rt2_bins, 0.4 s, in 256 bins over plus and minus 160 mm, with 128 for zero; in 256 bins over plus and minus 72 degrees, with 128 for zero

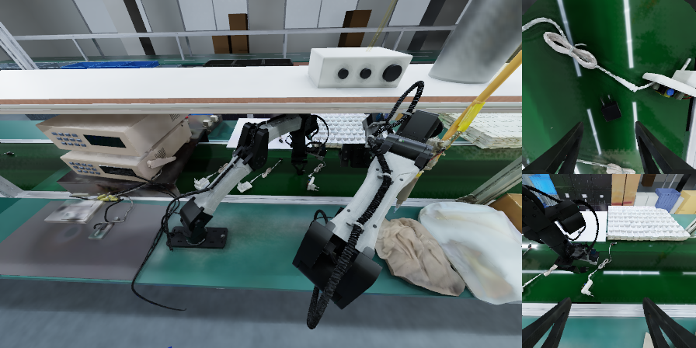R 192 -284 235, 85 0 -53, 1 -100 0, 94. L 357 -155 40, -5 -19 -98, -99 16 2, 69. Camera -252 0 559, 72 4 -69, 4 -100 -2

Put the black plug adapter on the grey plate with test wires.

0 128 128 128 128 128 128 0 128 128 116 131 127 129 70
